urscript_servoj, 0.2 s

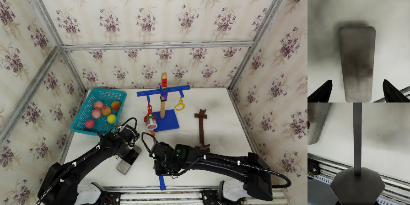R joints 66 87 65 -51 -7 63, 104 3 112, 0 30 -95, 9 -95 -30, 20. L joints -32 77 48 -53 1 0, 201 173 71, 12 -8 -99, -54 -84 0, 79. Camera -113 27 923, 63 0 -78, -2 -100 -1
servoj([1.1603, 1.5260, 1.1308, -0.8922, -0.1307, 1.1052]) # right
rq_move(201) # right
servoj([-0.5637, 1.3435, 0.8433, -0.9199, 0.0102, 0.0031]) # left
rq_move(40) # left

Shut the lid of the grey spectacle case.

rq_move(232) # right
servoj([-0.5629, 1.3573, 0.7945, -0.8186, 0.0136, 0.0035]) # left
rq_move(39) # left
